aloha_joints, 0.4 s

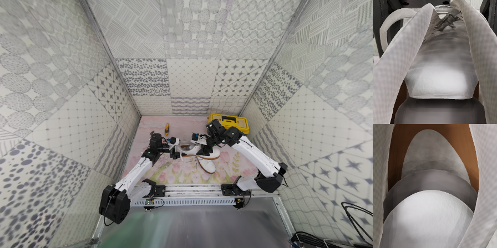R joints 44 84 95 -71 -27 -34, 193 -19 302, 1 64 -77, 100 -8 -5, 76. L joints -21 60 38 7 69 14, 195 66 287, -2 -100 -8, -100 1 1, 71. Camera -101 65 913, 63 -2 -78, -1 -100 1
[-0.359, 1.047, 0.669, 0.115, 1.213, 0.252, 0.79, 0.766, 1.465, 1.662, -1.237, -0.467, -0.600, 0.83]

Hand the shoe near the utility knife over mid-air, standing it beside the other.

[-0.359, 1.047, 0.669, 0.115, 1.212, 0.249, 0.34, 0.766, 1.465, 1.662, -1.237, -0.466, -0.598, 0.39]
